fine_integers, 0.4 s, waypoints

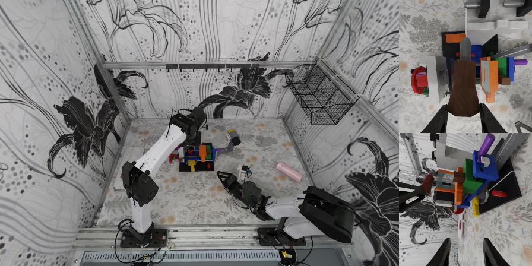R 240 -44 128, 74 64 -20, -1 -29 -96, 42. L 362 99 229, 35 -1 -94, -3 -100 0, 37. Camera -129 58 895, 64 0 -77, -1 -100 -1
23986,-4415,12834,-17409,5832,-7694,4232,36228,9880,22911,30846,-475,5604,3729

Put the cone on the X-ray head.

22786,-4405,13834,-15480,7883,-5891,4224,30229,9930,25911,29656,-4148,7081,0
